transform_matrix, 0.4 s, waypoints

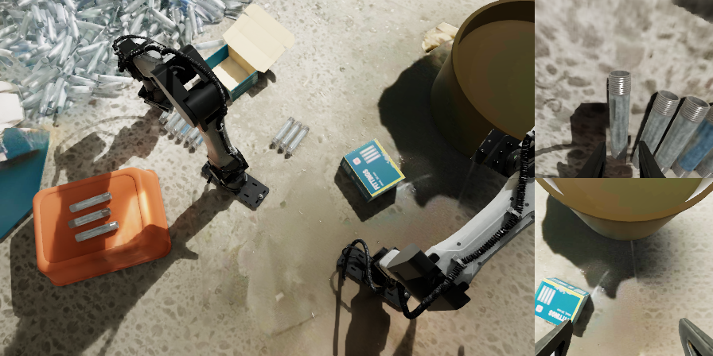R 279 -277 309, 50 -2 -87, 0 -100 2, 94. L 56 525 41, 0 7 -100, 21 -98 -7, 30. Camera -217 -36 983, 27 19 -95, 58 -82 0
right matrix: 0.867 0.005 0.499 0.279 0.014 -1.000 -0.015 -0.277 0.499 0.020 -0.866 0.309; gripper: 0.094
left matrix: 0.979 0.205 -0.003 0.056 0.205 -0.976 0.072 0.525 0.012 -0.071 -0.997 0.041; gripper: 0.030

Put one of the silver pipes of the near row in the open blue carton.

left matrix: 0.980 0.197 -0.032 0.054 0.196 -0.980 -0.030 0.530 -0.037 0.024 -0.999 0.010
